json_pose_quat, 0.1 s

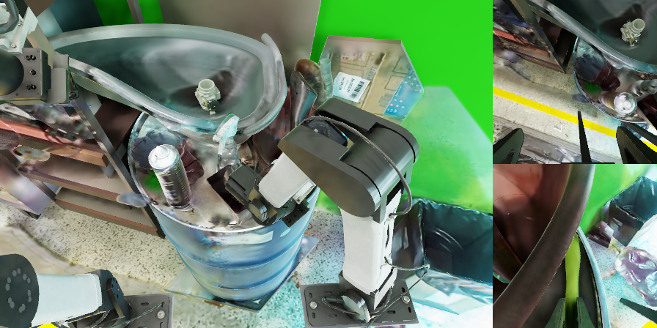R 263 -157 15, 52 -51 -68, -80 -58 -18, 12. L 278 280 372, 50 1 -86, 0 -100 -1, 92. Camera -99 -15 715, 55 -3 -83, -6 -100 -1
{"right": {"position": [0.263, -0.157, 0.015], "rotation": [0.102, 0.801, -0.448, 0.384], "gripper": 0.012}, "left": {"position": [0.278, 0.280, 0.372], "rotation": [0.007, -0.965, 0.000, -0.261], "gripper": 0.092}}

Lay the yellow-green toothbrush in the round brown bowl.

{"right": {"position": [0.260, -0.154, 0.024], "rotation": [0.092, 0.798, -0.453, 0.387], "gripper": 0.000}, "left": {"position": [0.278, 0.279, 0.372], "rotation": [0.006, -0.965, 0.001, -0.261]}}
